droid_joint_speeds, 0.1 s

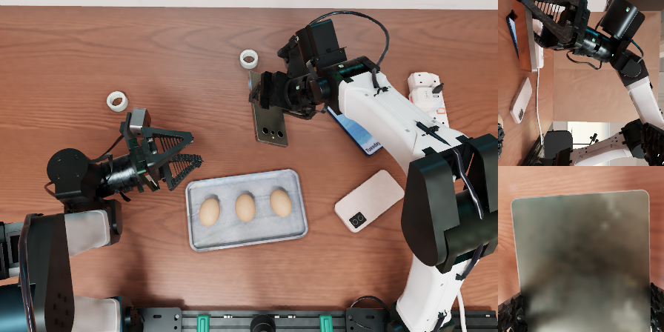R joints 21 118 88 -32 -26 28, 436 -10 104, 24 55 -80, 6 -83 -55, 77. L joints 8 94 20 77 78 -94, 295 130 186, 36 -93 -1, 2 0 100, 95. Camera 64 35 785, 32 -1 -95, 0 -100 1

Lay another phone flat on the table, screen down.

[0.16, 0.43, 0.63, -0.41, 0.67, -0.23, 0.25, 0.00, 0.01, 0.00, 0.00, 0.00, 0.00, 0.00]
